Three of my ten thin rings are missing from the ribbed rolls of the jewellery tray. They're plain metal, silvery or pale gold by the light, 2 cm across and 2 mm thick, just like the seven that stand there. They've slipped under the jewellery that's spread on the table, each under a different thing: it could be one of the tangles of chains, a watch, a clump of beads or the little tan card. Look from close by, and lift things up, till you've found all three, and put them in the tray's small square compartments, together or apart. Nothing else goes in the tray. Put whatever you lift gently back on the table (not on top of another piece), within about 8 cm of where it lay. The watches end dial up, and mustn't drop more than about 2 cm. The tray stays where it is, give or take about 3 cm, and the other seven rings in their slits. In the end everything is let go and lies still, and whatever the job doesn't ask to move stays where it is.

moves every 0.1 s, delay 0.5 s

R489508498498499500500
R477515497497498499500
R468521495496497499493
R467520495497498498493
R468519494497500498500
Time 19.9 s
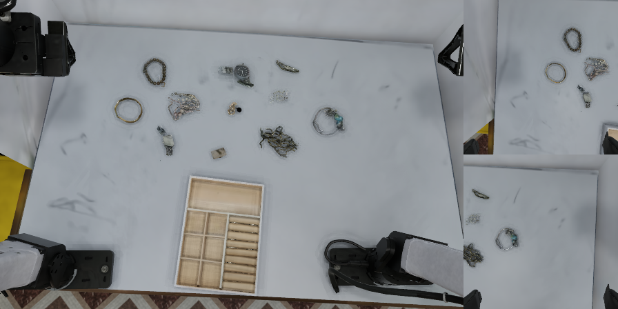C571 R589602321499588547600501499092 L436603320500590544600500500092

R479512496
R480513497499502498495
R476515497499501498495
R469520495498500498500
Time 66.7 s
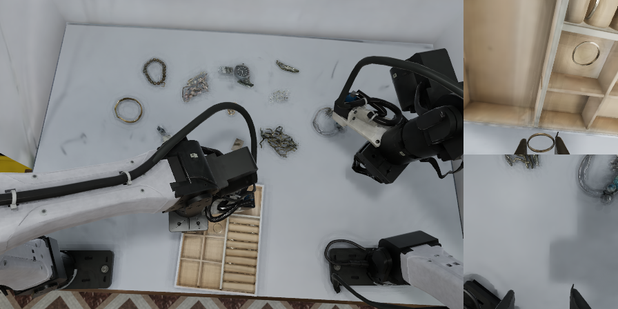C571 R563646297488599511570501571040 L483666277491600499506499400018

L514493489500510493490
L514492491499508494490
L514490493499507494490
L514489495500506493490
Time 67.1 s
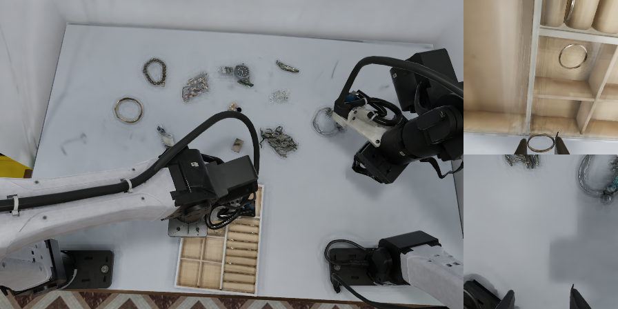C571 R563646297488599511570501571040 L483668275492600499500499400018

L514489495500505493490
L514489495500505494490
L513489494499504494490
L513489496499504494490
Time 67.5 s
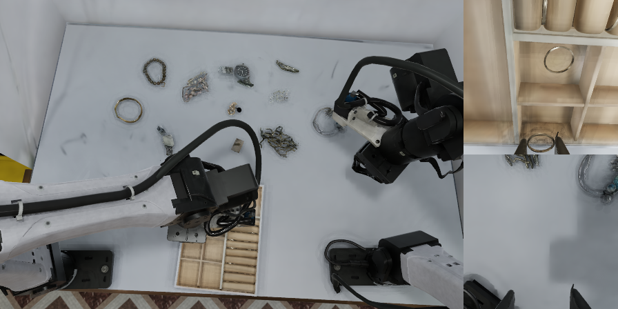C571 R563646297488599511570501571040 L484669274492600500494499400018

L512489498500502494490
L510491499500501495490
L507494499500500497490
L504498500
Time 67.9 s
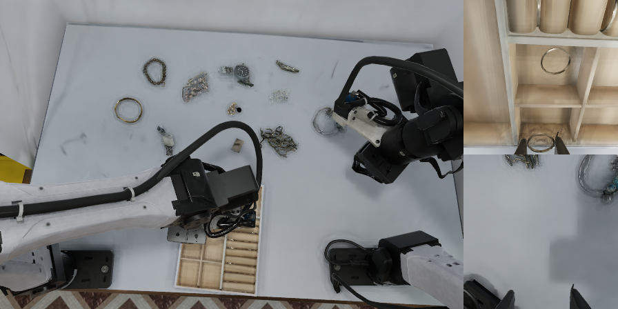C571 R563646297488599511570501571040 L484669273492600500492499400018

hold
hold
hold
hold
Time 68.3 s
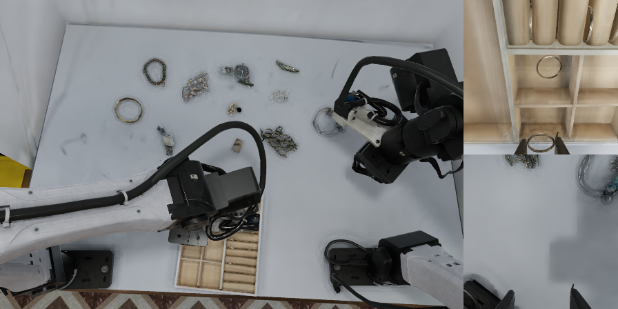C571 R563646297488599511570501571040 L486667273497600500490500401018

L500505500
L499510500
L497514499
L493519497499500503490
L489523495498500505490
L487526495498500506490
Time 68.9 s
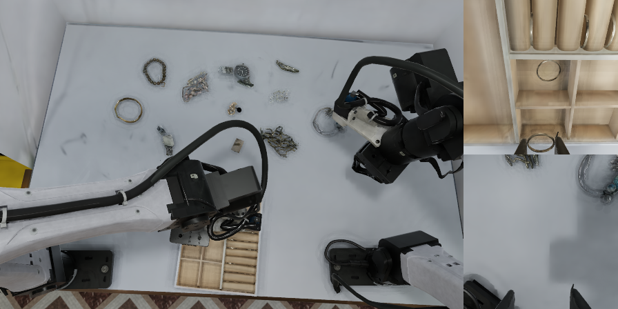C571 R563646297488599511570501571040 L487667273498600500490500401018

L486522495498500506490
L486517495498500506490
L488513495498500505490
L489512496498500505490
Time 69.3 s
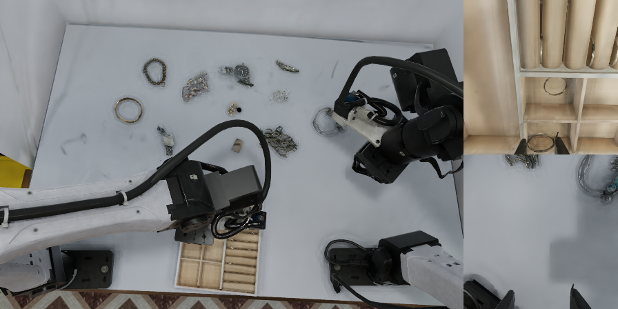C571 R563646297488599511570501571040 L490668274503600502490502401018

L488512496498500506490
L489511496498500505490
L489511496498500505514
L489510496498500505506
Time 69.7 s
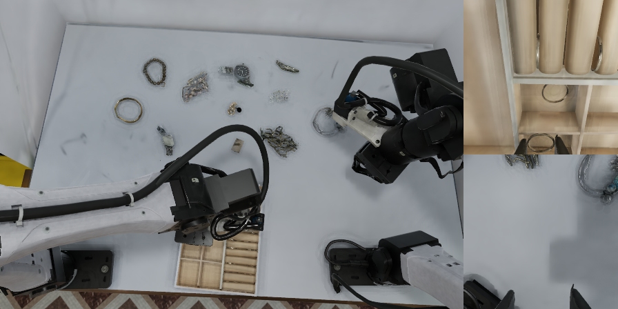C571 R563646297488599511570501571040 L490671273502600502490502401018

L491509497498500505500
hold
L504495501
L504495502
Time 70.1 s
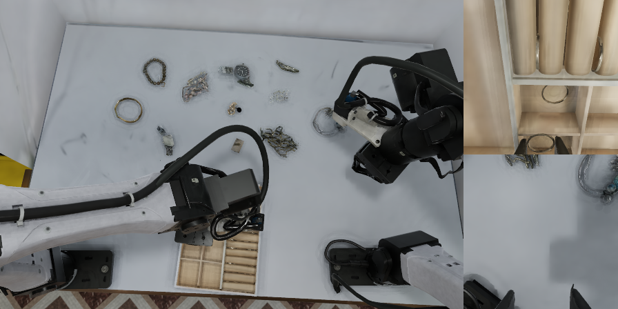C571 R563646297488599511570501571040 L489671273502600502490502401020

L504495502
L507491503
L509488503
L510483504501500497500
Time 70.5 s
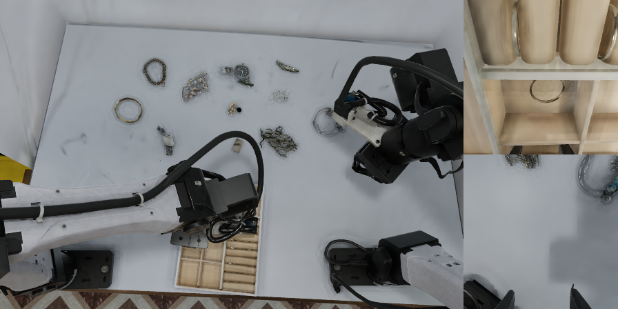C571 R563646297488599511570501571040 L486675272496600499490499401024

L508480503
L506475503501498497500
L507471503502496496500
L502463506503489494500
L496458508503482493500
R491503505500497499500 L484464512503479492500
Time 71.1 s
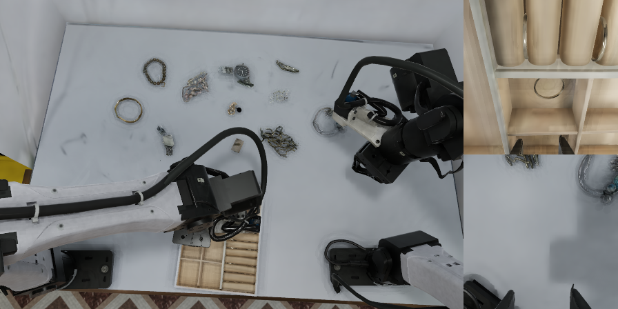C571 R563646297488599511570501571040 L487672272496600499490499401024

R484507509500495498500 L475474518504478492500
R480509512499494498500 L468484518503480495500
R473510518499494497500 L461493515501481498506
R467511521499492497500 L460496514501482499506
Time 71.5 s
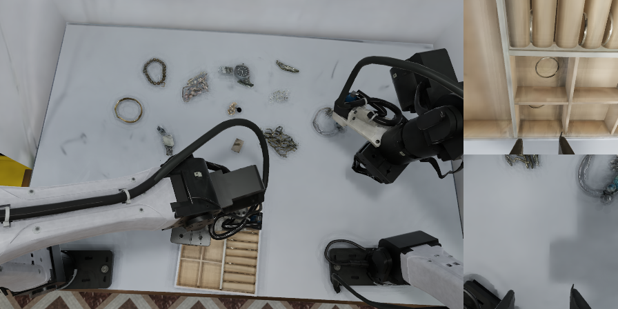C571 R563646297488599511570501571040 L486664272496600499493499400024

R463512524500491497500 L459496515501482498500
R475508517500495498500 L471497510501488499500
R474508517500495498500 L472497509501488499500
R469509520501493497500 L468498510500487499500
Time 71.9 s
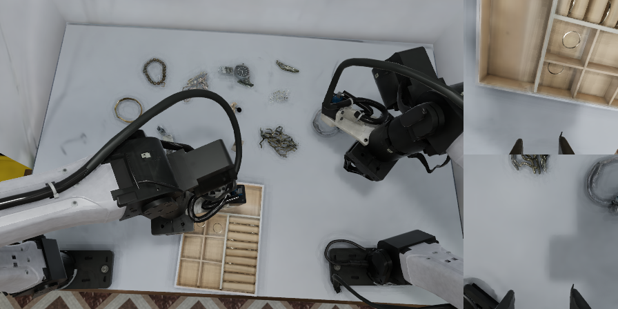C571 R559648299489599508566501575040 L479655277504600502513502401025

R462513523500490497500 L461497512501485498500
R473511516500493497500 L472498508501490498500
R473511516500493498500 L472498508500491498506
R469512519500492498500 L468498509500490499506
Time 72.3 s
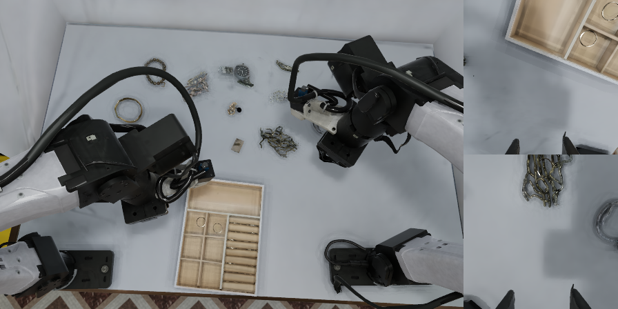C571 R550652305491599505559502581040 L469653282506600504529502404029

R462516523500490497500 L462497511500488498500
R473514515500492498500 L474498506500492499500
R478516512500491498500 L474499506500492499500
R481518511501491498500 L472500506500491498500
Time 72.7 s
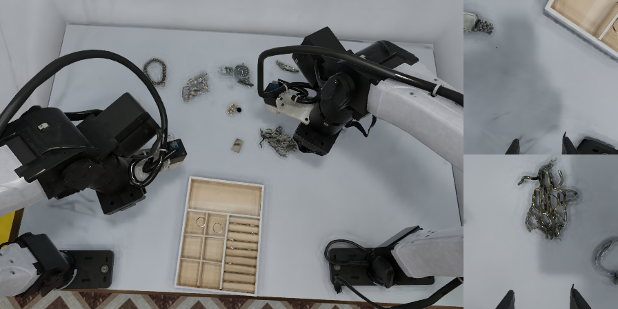C571 R541656310494600502552502585040 L459651286508599506543502410031

R480521511500490498500 L469498508500490498500
R484520507499490497500 L474499505500493498500
R488513506500493498500 L484500502500497499500
R489512505501493499500 L488500502500498499506
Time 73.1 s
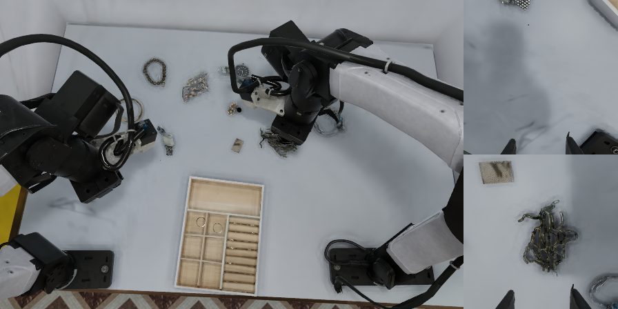C571 R532660316496600500546502589040 L450649290509599508555502417035

R490513504501493499500 L488499502500497499506
R491514503500493499500 L487499503500496499500
R492514502500493498500 L489498503501497499500
R492513503501494499500 L490498503501497499500
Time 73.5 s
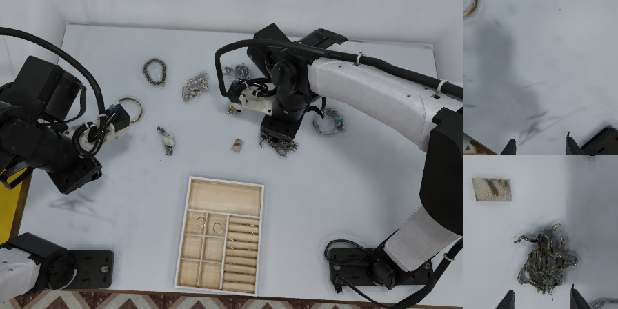C571 R528665319498600498540502592040 L441648294510599509565501424035

R491512503501494499500 L491497503501497499500
R492513502500494499500 L491497503501497499500
R493513501500494498500 L492497504501497499500
R493510501500495499500 L494497503
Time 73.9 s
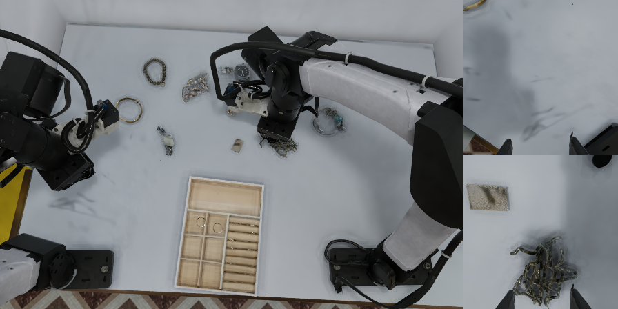C571 R527668320499600498536502593040 L437648295510599509568500426040

R494507501500496499500 L497496503
R493505502501497500500 L498497502
R493505502501497500500 L498497503
R494505501 L498497503
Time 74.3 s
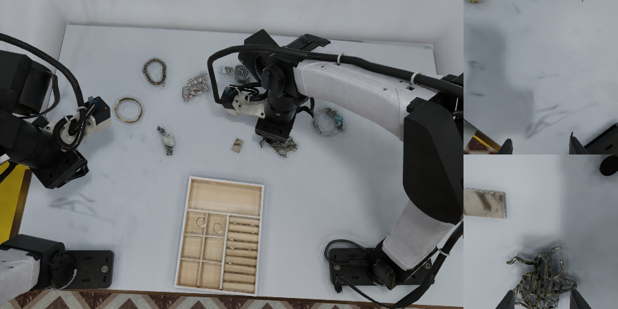C571 R526671320500600498533502594040 L435648295510599510570500429040

R494505501 L498496503
R496504500 L499497502
R497502501 L499498501
hold
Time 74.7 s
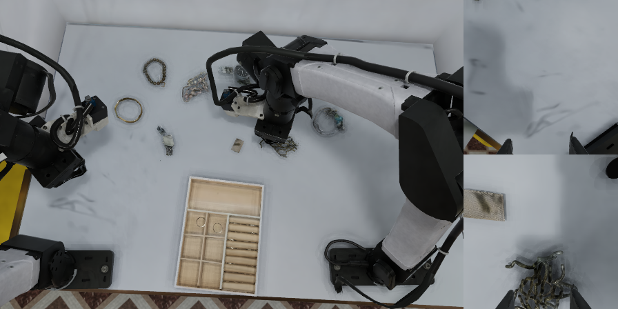C571 R526671320501600498532502595040 L434648295511599509570499429040

hold
hold
hold
R500501498500492500508
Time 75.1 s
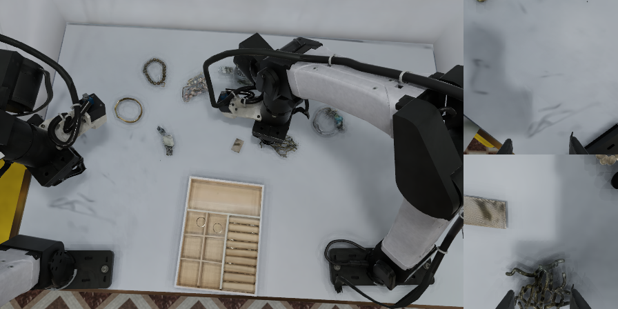C571 R525673320501600498530502596040 L434647296511599510571500429040

R500502496500484500508
R501504494499483500505
R503507493499485499500
R505509493498490499500
R506512491498494498500
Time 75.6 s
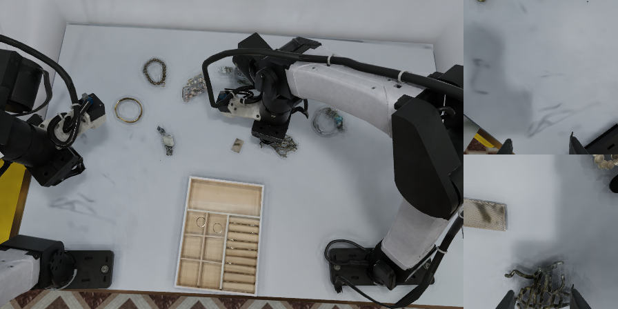C571 R525673321501600499528501596042 L433647296511599510571499430040

R507512490497497498500
R508514490497499497500
R508515491497500498500
R508513491497500498500
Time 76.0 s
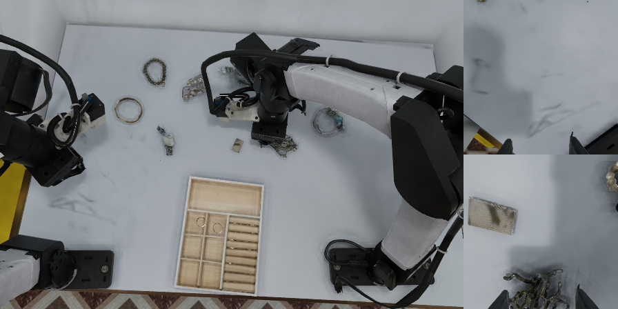C571 R523673322499600501514499599048 L433647296511599510571500430040

R509510490496500497500
R508508490496500497500
R508507491497500498500
R508506491497500498500
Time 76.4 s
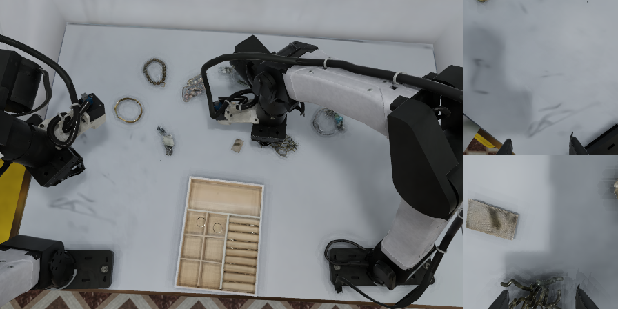C571 R523674322499600502510499599048 L433647296511599511571500430040

R508506491497500498500
R506504493
R505503494
R505503495
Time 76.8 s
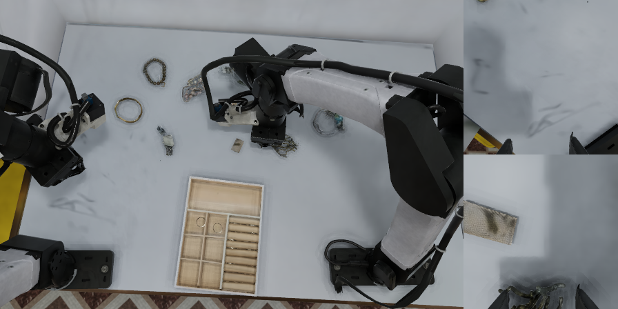C571 R523676322499600501510499599048 L433647296511599511571500430040

R505503495
R505503496
R504503497
R503503497
R502503498
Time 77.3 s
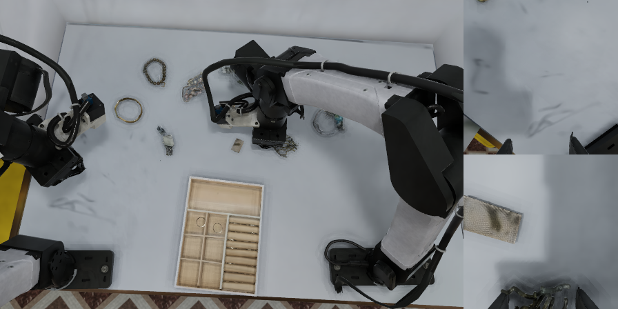C571 R524676321500600500510500600049 L433647296511599511571500430040

R502503498
R502503498
R502503498
R502503498
